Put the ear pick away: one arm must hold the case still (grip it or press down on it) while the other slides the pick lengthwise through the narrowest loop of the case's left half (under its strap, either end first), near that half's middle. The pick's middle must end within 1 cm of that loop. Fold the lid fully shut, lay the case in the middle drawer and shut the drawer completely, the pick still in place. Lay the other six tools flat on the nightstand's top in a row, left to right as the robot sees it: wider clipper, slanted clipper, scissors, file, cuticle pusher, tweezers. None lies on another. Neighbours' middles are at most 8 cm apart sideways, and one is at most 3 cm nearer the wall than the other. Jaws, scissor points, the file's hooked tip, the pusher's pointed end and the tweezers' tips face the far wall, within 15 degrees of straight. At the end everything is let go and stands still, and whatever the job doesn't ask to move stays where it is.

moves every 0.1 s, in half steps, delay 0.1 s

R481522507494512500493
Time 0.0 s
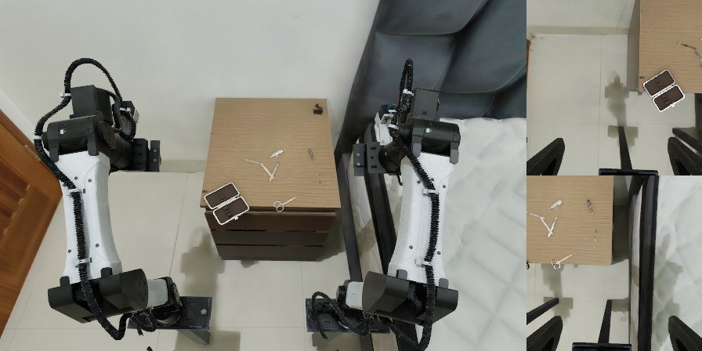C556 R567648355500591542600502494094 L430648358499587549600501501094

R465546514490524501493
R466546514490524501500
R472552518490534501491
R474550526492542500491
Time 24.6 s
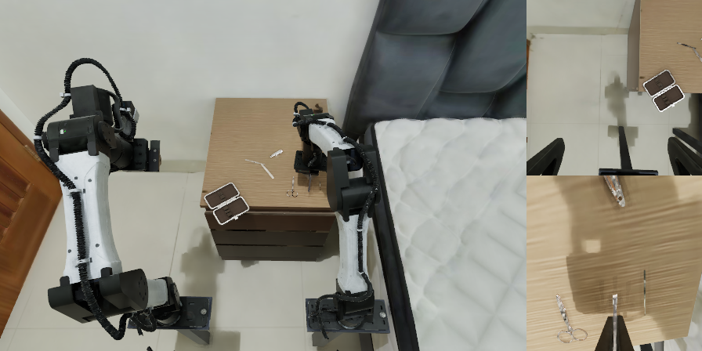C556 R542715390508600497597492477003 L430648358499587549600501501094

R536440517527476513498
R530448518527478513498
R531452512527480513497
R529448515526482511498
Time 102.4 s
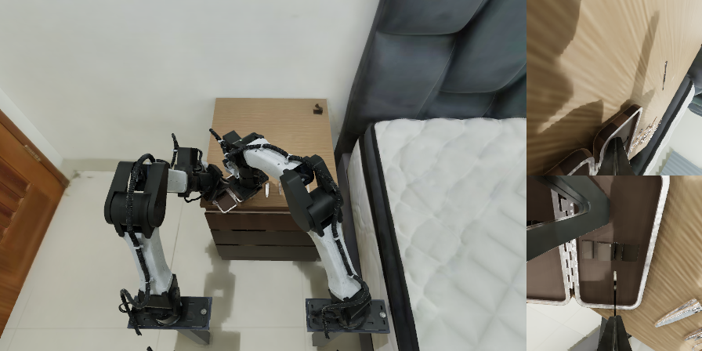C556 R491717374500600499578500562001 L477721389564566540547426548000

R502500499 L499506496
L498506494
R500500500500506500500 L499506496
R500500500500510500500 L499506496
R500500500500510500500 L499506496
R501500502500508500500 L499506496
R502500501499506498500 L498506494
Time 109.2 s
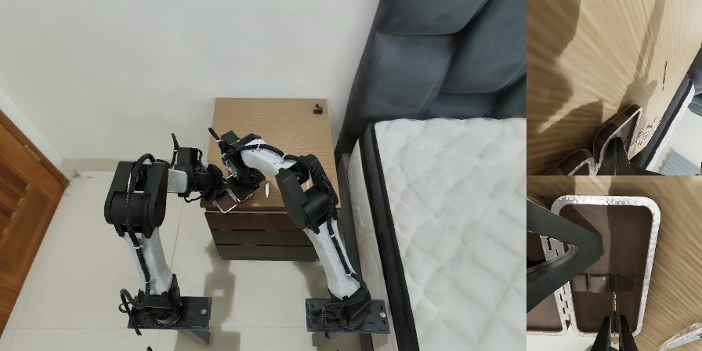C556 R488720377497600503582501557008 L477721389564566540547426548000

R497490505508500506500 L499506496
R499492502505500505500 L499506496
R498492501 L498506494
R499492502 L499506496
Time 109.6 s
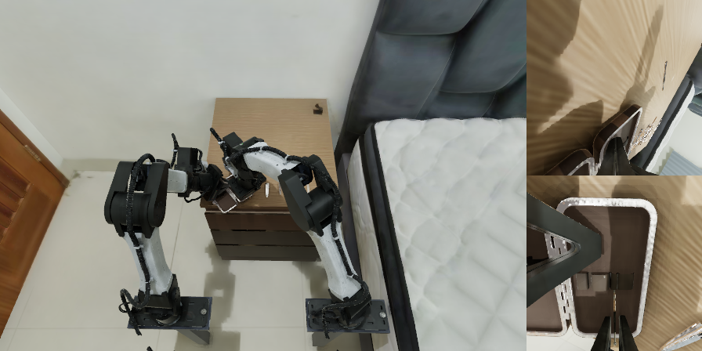C556 R488720377495600506582501557008 L477721389564566540547426548000

R501492502 L499506496
R501492502 L498506494
R498492501 L499506496
R498492501 L499506496
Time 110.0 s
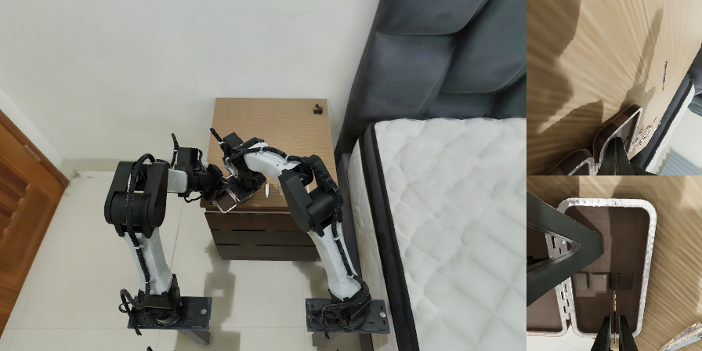C556 R488720377494600507582501557008 L477721389564566540547426548000

R500492500 L498506494
R501492502 L498506494
R501492502 L499506496
R500492500 L499506496
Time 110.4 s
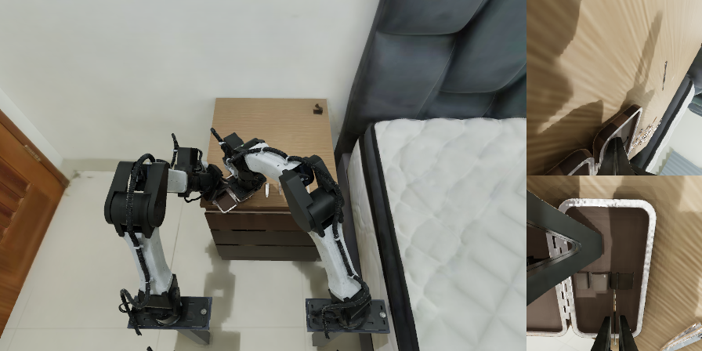C556 R488720377494600507582501557008 L477721389564566540547426548000

R498492501 L498506494
R498492501 L498506494
R500492500 L499506496
R501494502500500500495 L499506496
R500494500500500500495 L499506496
R500494500 L498506494
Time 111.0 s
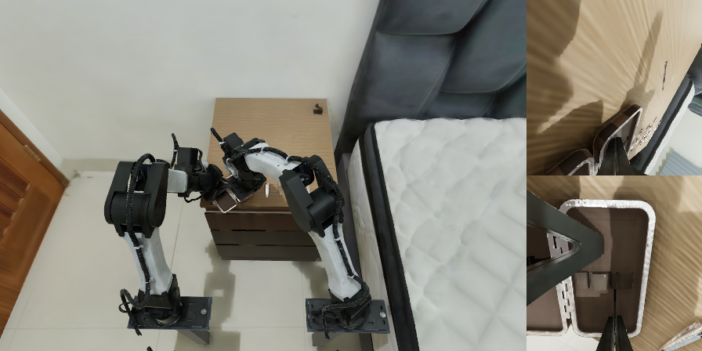C556 R488720377494600507582501557001 L477721389564566540547426548000

R498494501 L499506496
R499496502 L499506496
R499496502 L499506496
R497500505 L499506496
R495504505 L499506496
R492502509502500501500 L498506494
R491502511 L498506494
R487502514505500503500 L498506494
R486502516505500505500 L499506496
R485502519505500505500 L498506494
R483502521505500505500 L498506494
R482502524508500506500 L499506496
R479502527508500506500 L498506494
R477502529509500508500 L498506494
R476502532510500507500 L498506494
R473502537510500507500 L498506494
R469502538511500509500 L498506494
R471502537511500509500 L498506494
R471504537511500509500 L498508494
R471506537511500509500 L498508494
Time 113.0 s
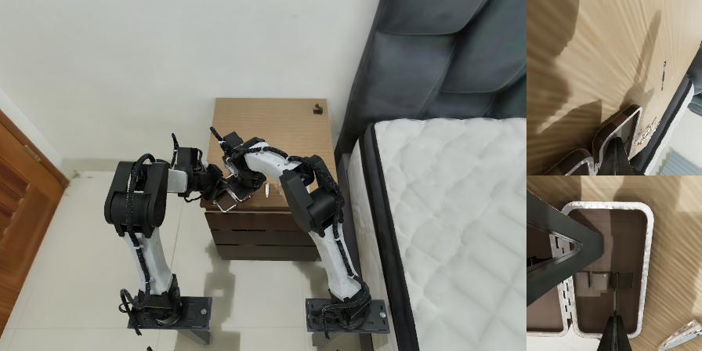C556 R488719378494600508582501557001 L477721390564566540547426548000

R471506535511500509500 L498508494
R471506535511500509500 L498506494
R471506537511500509500 L498506494
R473504535511500509500 L498508494
R475504530511500509500 L500506492
R481502522509500508500 L500506492
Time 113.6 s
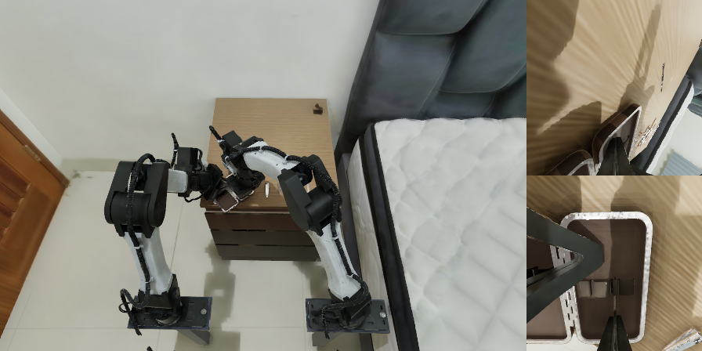C556 R487720380493599509582500557001 L477721390563566541547425547000

R485500519509500508500 L500506492
R486498516506500507500 L502504491
R486498516506500507500 L502504491
R485500515506500507500 L502504491
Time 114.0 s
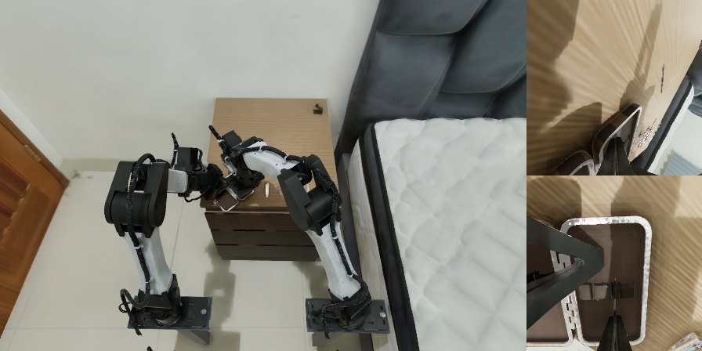C556 R486720380493599510582500557001 L477721390563566541547425547000

R487498514506500507500 L502504491
R487498514505500505500 L502504491
R489500512505500505500 L502504491
R489498512505500505500 L500504492
R489498512505500505500 L500506492
R491498511505500505500 L500506492
R491498511505500505500 L500504492
R491498513505500505500 L500504492
R491500511505500505500 L500504492
R491498511505500505500 L500506492
R493498510504500505500 L500504492
R493500510 L500504492
R491498511 L500504492
R490498509 L500504492
R490500509 L500504492
R490498509 L500506492
R490496507 L500504492
R490496507 L500504492
R490496507 L500504492
R490496509 L500504492
R490496509 L500506492
R490496509 L500504492
R490496507 L500504492
R490496509 L500504492
R490496507 L500504492
R490496509 L500504492
R491496507 L500504492
R492496509 L500504492
R491496507 L500504492
R490496507 L500504492
R490496507 L500504492
R491496507 L500504492
R492496509 L500504492
R491496507 L500504492
R491496507 L500504492
R491496507 L500504492
R491496507 L500504492
R491496507 L500504492
R491496507 L502504491
R491496507 L500504492
R491496507 L500504492
R491496507 L500504492
R491496507 L500504492
R491496507 L500504492
R491496507 L500504492
R491496507 L500504492
R491496507 L500504492
R491496507 L500504492
R491496507 L500504492
R491496507 L500504492
R491496507 L500504492
R491496507 L500504492
R491496507 L500504492
R493496506 L500504492
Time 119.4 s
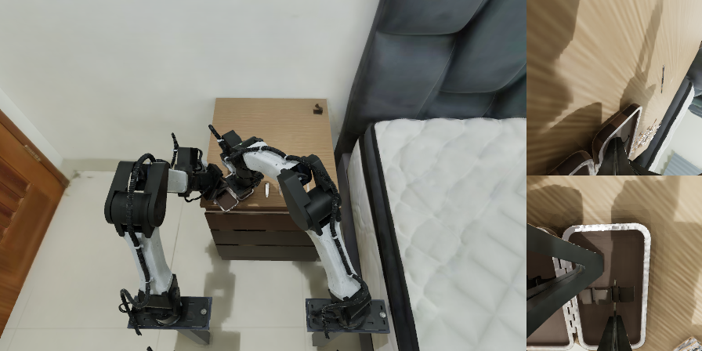C556 R486720381492599511582501557001 L477721390563566542547426547000

R491496507 L500504492
R491496507 L500504492
R491496507 L500504492
R493496506 L500504492
R493496506 L500504492
R493496506 L500504492
R491496507 L500504492
R491496505 L500504492
R491496505 L500504492
R493496506 L500504492
R493496506 L500504492
R493496506 L500504492
R493496504 L500504492
R493496506 L500504492
R493496506 L500504492
R493496506 L500504492
R493496504 L500504492
R491496505 L500504492
R493496504503500503509 L500504492
R493496506503500503509 L500504492
R495498504502500501507 L500504492
R510506485494500493500 L502506491
R512506484494500493500 L502506491
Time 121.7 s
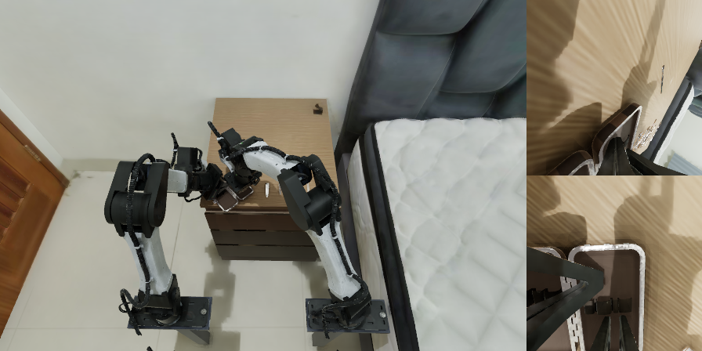C556 R484719384488598515582501557009 L476721390562566542547426547000

R513506486494500493500 L502506491
R515500481495500495500 L502504491
R521498477495500495500 L502504491
R526498476495500495500 L502504491
R530498473495500495500 L502504491
R529498471495500495500 L502504491
R527498469495500495500 L502504491
R527498469492500494500 L502504491
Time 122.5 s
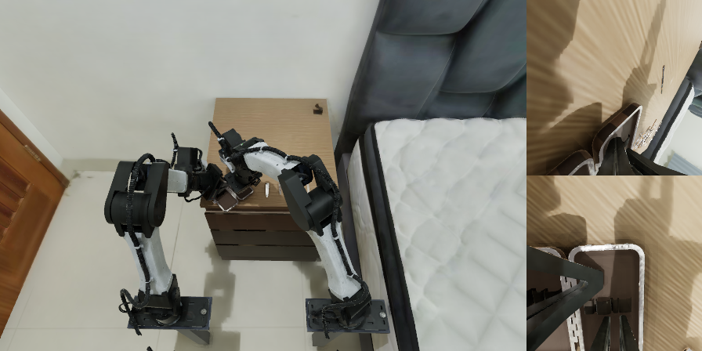C556 R484719384487598516582501557009 L476721390562566542547426547000

R527498469492500494500 L502504491
R527498469492500494500 L502504491
R527498469492500494500 L502504491
R525498470490500493500 L502504491
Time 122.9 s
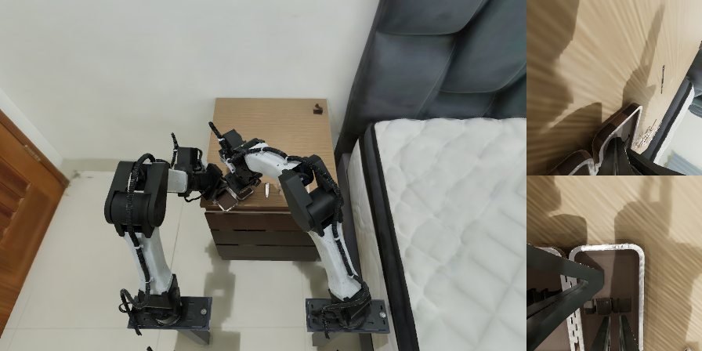C556 R484719384486597518582501557009 L476721390562566542547426547000

R525498470489500491500 L502504491
R525502472489500491500 L502504491
R525506472488500489500 L502504491
R524508474489500491500 L502504491
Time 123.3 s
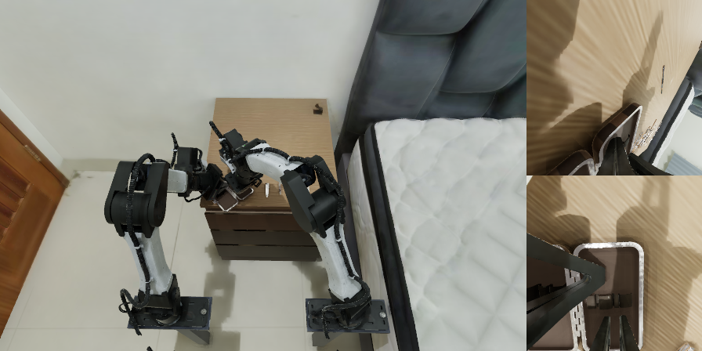C556 R484718383485597518582502558009 L476721390562566542547426547000

R519510480489500491500 L502504491
R515508485494500493500 L502504491
R508504491 L502504491
L502504491
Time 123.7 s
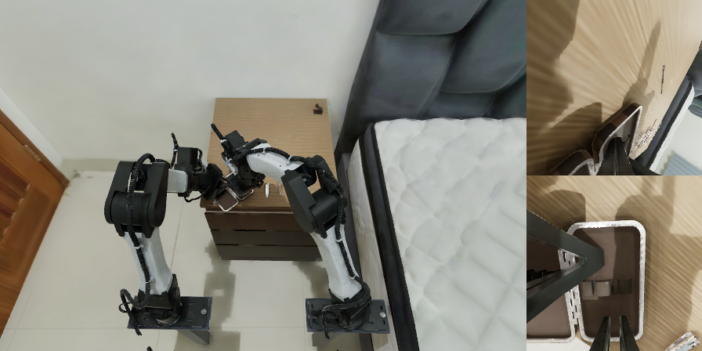C556 R486719381488598514582502557009 L476721390562566542547426547000

L502504491
L502504491
L502504491
L502504491
L502504491
L502504491
L502504491
R498502501 L502504491
R500508500 L502504493
R500512500 L502504491
R500514500 L502504491
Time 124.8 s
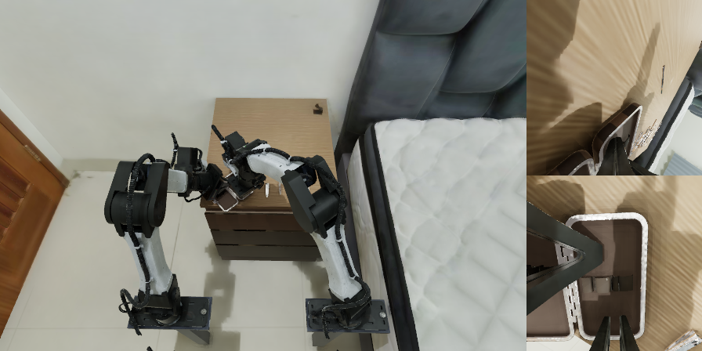C556 R487719380489599513582502557009 L476721390562566542547426547000

R497508505 L502504491
R496506507 L502504491
R496506507502500501491 L502504491
R494506508502500501491 L502504491
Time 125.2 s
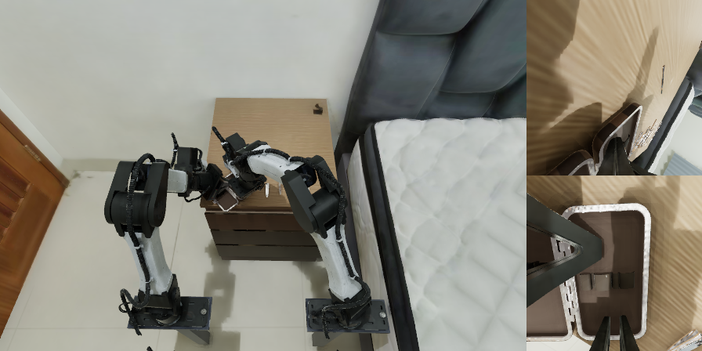C556 R487720379489599512582502557005 L476721390562566542547426547000

R494506508 L502504491
R494506508 L502504491
R496506507 L502504491
R496506507 L502504491
R497500505 L502504491
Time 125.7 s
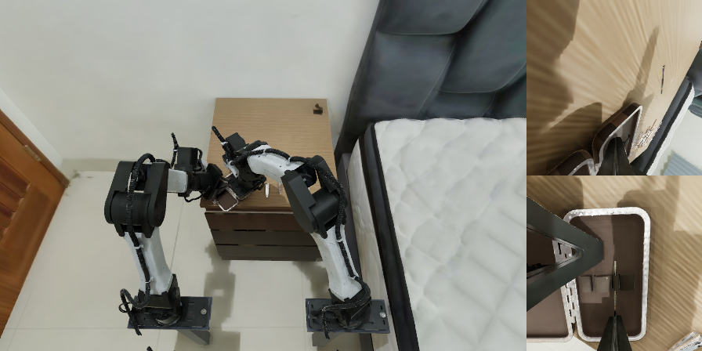C556 R487720380489599513582502557001 L476721390562566542547426547000

R499496502 L502504491
R497496505 L502504493
R494496508 L502504491
R493496510 L502504491
R491498513 L502504491
R490498515501500502500 L502504491
R487498518 L502504493
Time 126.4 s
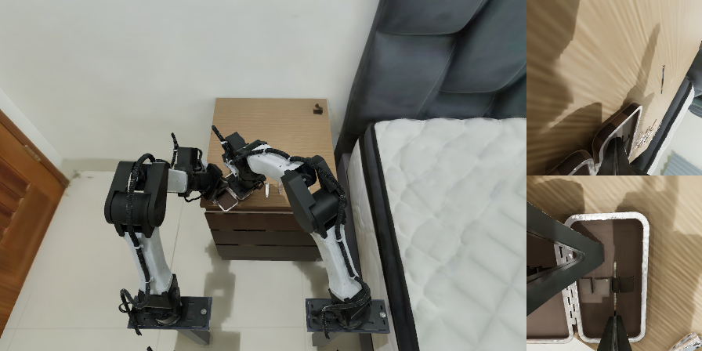C556 R487720380489598513582502557001 L476721390562566542547426547000

R485500521 L502504491
R482500524 L500504492
R481500522 L502504491
R485500519 L502504491
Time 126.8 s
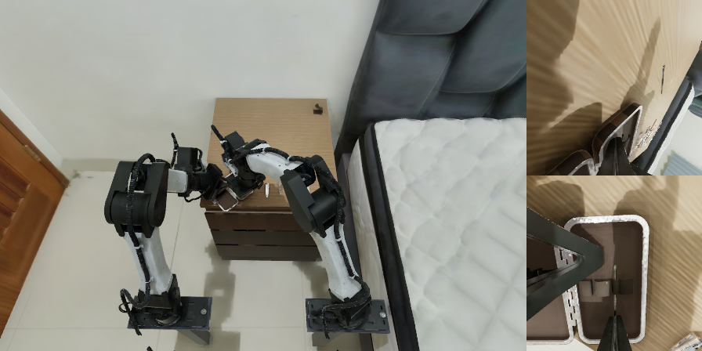C556 R486720380489599513582502557001 L476721390562566542547426547000

R486500516 L502504491
R486500516 L502504493
R486500516 L502504491
R487500514 L502504491
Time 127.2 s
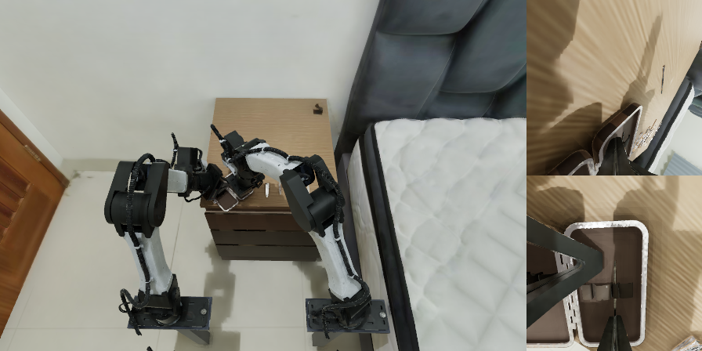C556 R486720381489599513582502557001 L476721390563566542547426547000

R493500510 L502504491
R495500505 L502504491
R497500505 L500504494
R497500505 L502504493
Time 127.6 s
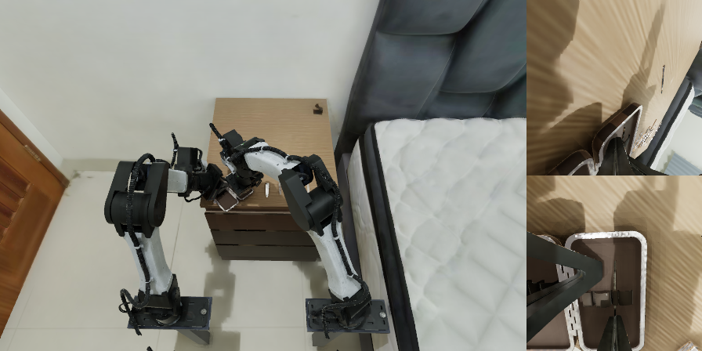C556 R485720382489598513582502558001 L476721390563566542547426548000

R497500505 L502504493
R499500502 L502504493
R499500502 L500504494
L500504494
R501500502502500501514 L500504492
R501500502502500501509 L502504493
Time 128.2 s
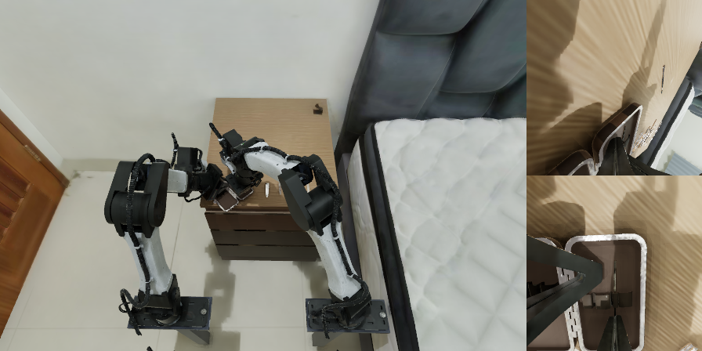C556 R485720383488598514582502558002 L476721390563566542547426548000

R500500500502500499505 L502504493
R508502491 L502504491
R508502491 L500504494
R508502491 L500504494
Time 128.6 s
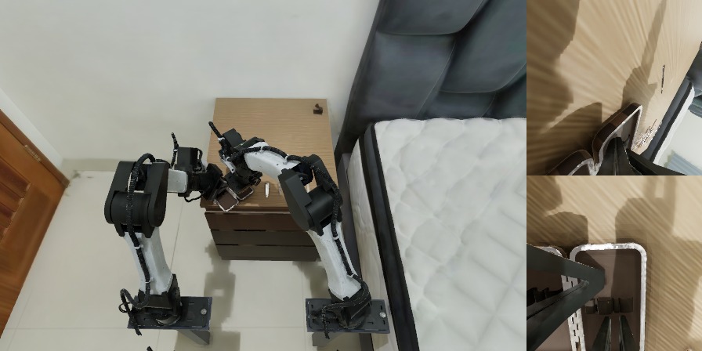C556 R483719384486598515581502558008 L476721390563566542547426548000

R508502491 L502504493
R508502491 L502504493
R508502491 L502504493
R508502491 L502504491
R508502491 L500504494
R506484492 L500504494
R503462495 L502504493
R501452496 L502504491
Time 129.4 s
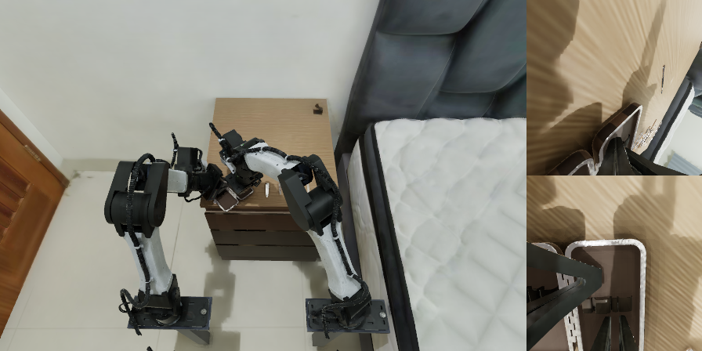C556 R484720383488598515582502558008 L476721390563566542547426548000

R501440498 L500504494
R497436503 L500504494
R497436503 L502504491
R512428513 L502498501
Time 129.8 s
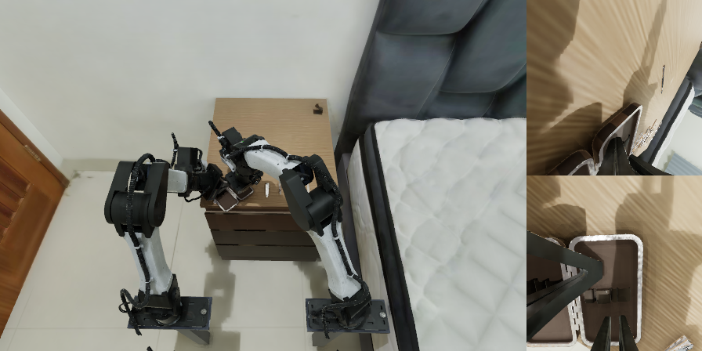C556 R485717383489598514582501558008 L476721390563566542547426548000

R531420522 L505492509
R544422531503498503520 L505462511
R551430533504498505520 L506434515
R549442527501496504511 L507408517
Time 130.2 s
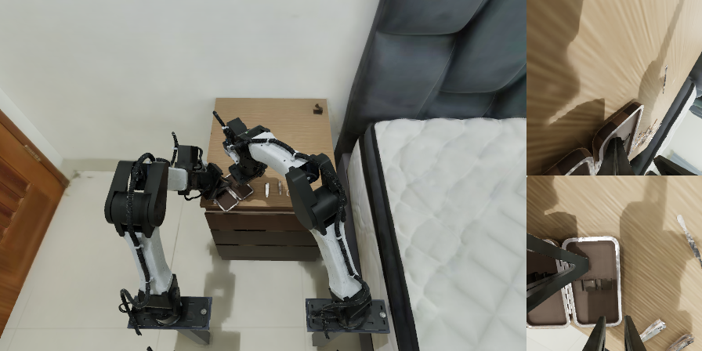C556 R489711387489598515582500557022 L476721390562568538547428551000

R550450529499492504527 L507386523510500497500
R554450535502488506526 L507368538520500496500
R561456539502488508540 L504366557532498495500
R540468524500488508531 L504374572542498494500
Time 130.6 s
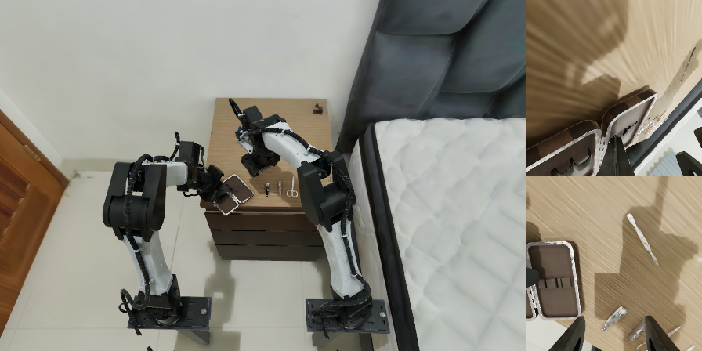C556 R500707393490598516582499557060 L477719383561575525549439562000

R538470522498488509518 L504382574546498493500
R512468513501488510500 L488386551550496494514
R498470507501488510500 L474384532556496492512
R487480498498490509500 L467384509562494491529
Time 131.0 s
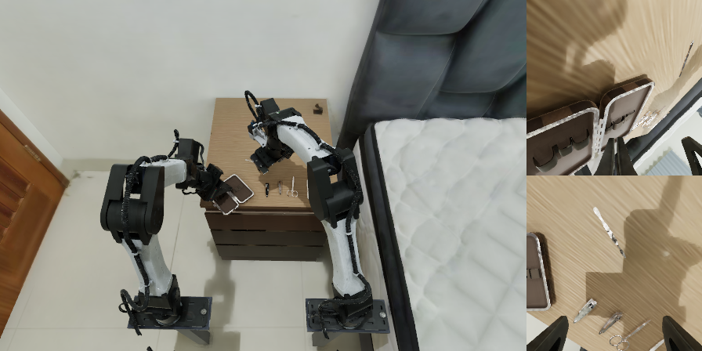C556 R508705397490598517581498559084 L477716380561576524549441563007

R487480498498494509500 L465394500568492489520
R487480498498496509500 L471400500574494489532
R487480499498496509500 L480400510578496488522
R489482499498496509500 L491396540576498489512
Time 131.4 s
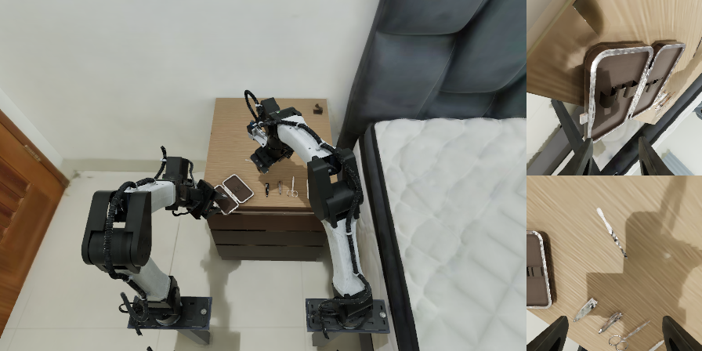C556 R507704397489598516579499561084 L472715365560575529546438564047

R493488498497498505500 L494398552574498489519
R499496496 L495404555572500490519
L493408548570498490510
L494408552568498491500
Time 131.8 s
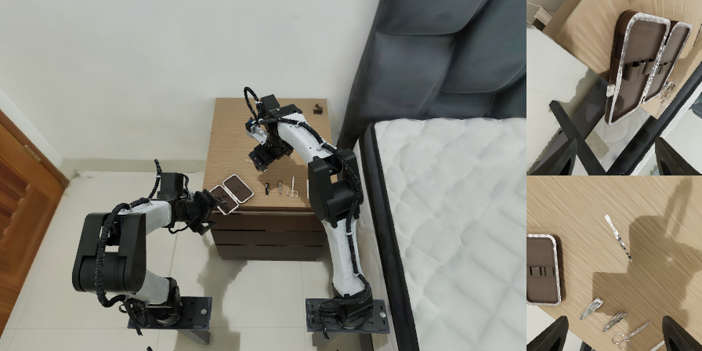C556 R506702397486598515578502562084 L470716358560572535545433559071

L496402566566500491500
L496404574564500492500
L497410576562500491500
L497416570560500491500
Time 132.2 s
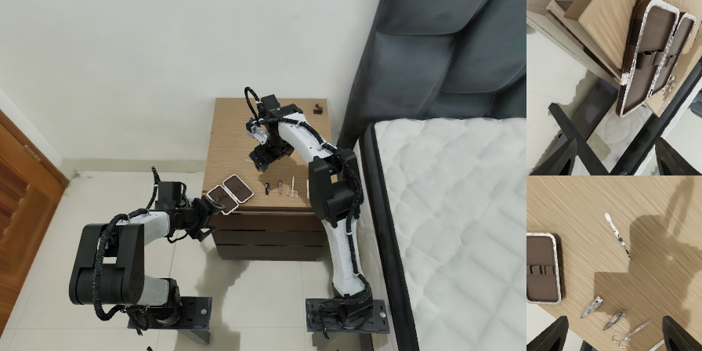C556 R506702397486598515579502562084 L470717356560570539544431557071

L499418569558500492500
L498416571559500494500
L498416573559500494500
L499414575558500492500
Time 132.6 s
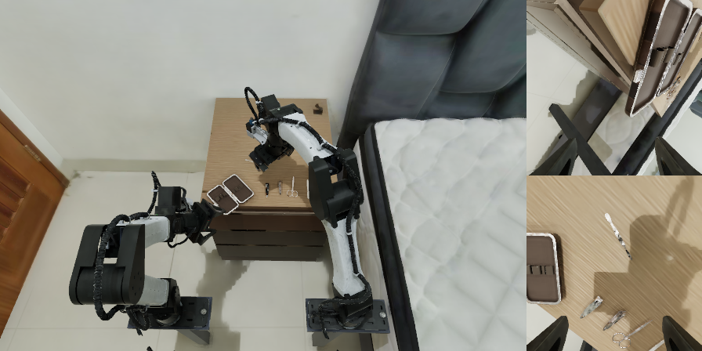C556 R506702397486598515579502562084 L470719354560569539544430556071

L497410578558500492500
L498408580556500492500
L498408580556500492500
L497408578554502493500
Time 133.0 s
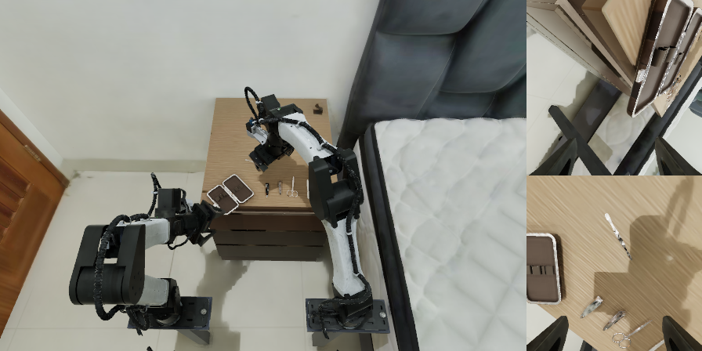C556 R506702397486598515579502562084 L470719354561569540543429555071

L499408577554502493500
L498414573553502495500
L501422568549502496500
L501436560539500499500
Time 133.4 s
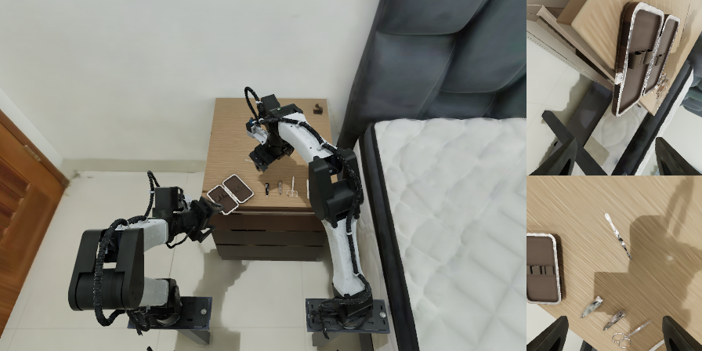C556 R506702397486598515579502562084 L470715356562563546541424550071

L500450550532500501500
L499464540525500501500
L499476527519500501500
L499486517513500501500
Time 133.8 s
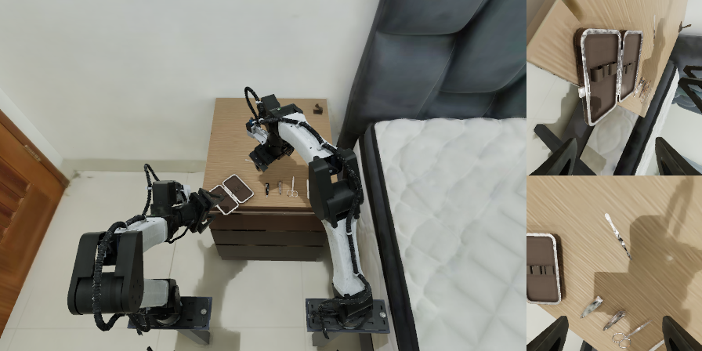C556 R506702397486598515579502562084 L470710362563558552541418541071

L499492511508500500500
L500498506
hold
L499504498
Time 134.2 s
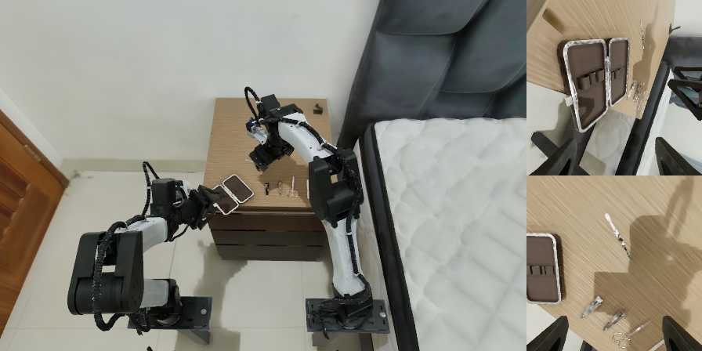C556 R506702397486598515579502562084 L470708364563554555541416536071

L499508496
L499508496
L499508496
L499508496
L499508496
L499508496
L501506496
L501504496
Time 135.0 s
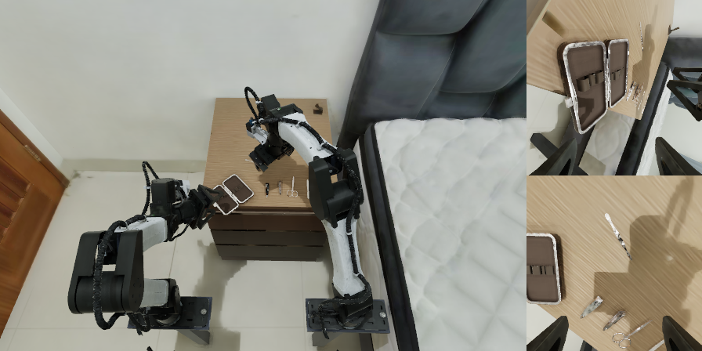C556 R506702397486598515579502562084 L470708364563554555541416536071

L501504496
L501504496
L499520488496502501500
L496536478496506501500
L499552482496506501500
L505556488
L514544504504504501500
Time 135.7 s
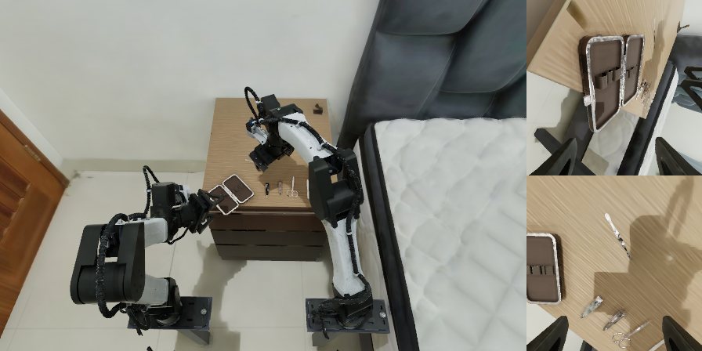C556 R506702397486598515579502562084 L469714362564557552541418540071

L519528515509504502500
L526512526511502503500
L533506528511500501500
L530500533509498502500
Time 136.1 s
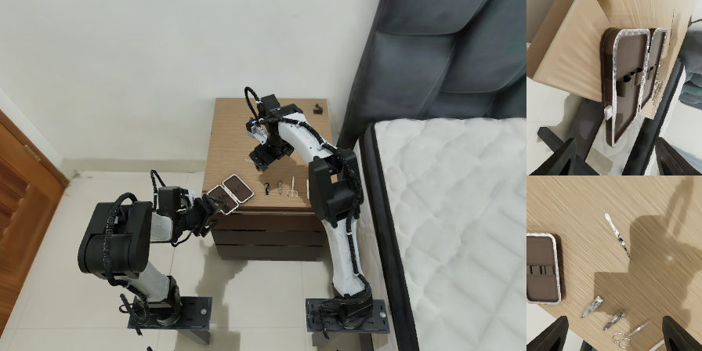C556 R506702397486598515579502562084 L472720362565557550542418539071

L528498538507494502500
L517490539507492502500
L510484537507492504500
L503478530507492504500
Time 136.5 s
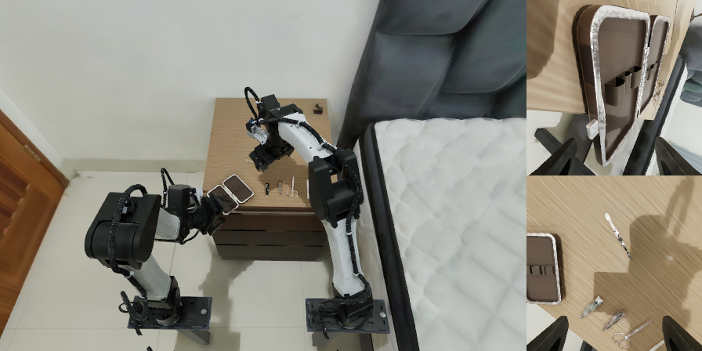C556 R506702397486598515579502562084 L476721364566556549542418538071

L500476523505494503500
L501464518505494503500
L500454515505496503500
L501446512505496503500
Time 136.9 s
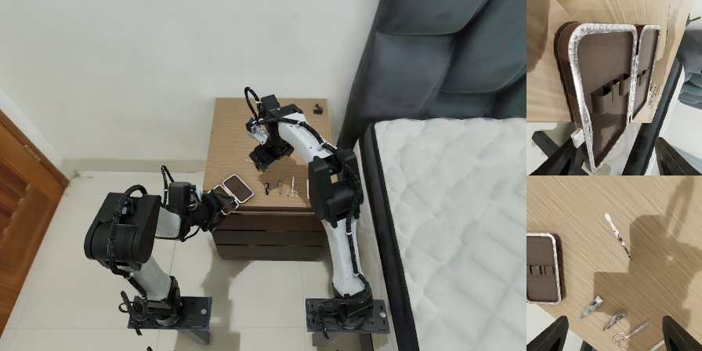C556 R506702397486598515579502562084 L476719366565556551542417537071

L501448510
L502454508
L504456507
L507456510
